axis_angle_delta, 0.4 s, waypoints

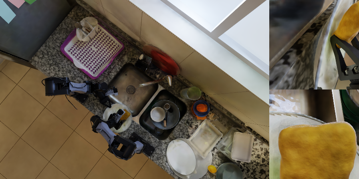R 64 -83 182, 58 -32 -75, -10 -94 33, 49. L 74 42 181, -28 -85 -45, -11 -43 89, 3. Camera 208 -82 1473, 6 4 -100, 62 -79 0

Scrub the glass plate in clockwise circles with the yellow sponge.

right position: -5.9 -4.8 -0.9; rotation: -0.62 0.78 -0.10 13.1; gripper: 1.0
left position: -0.1 1.7 -2.4; rotation: 0.90 0.14 0.42 7.4; gripper: 0.0
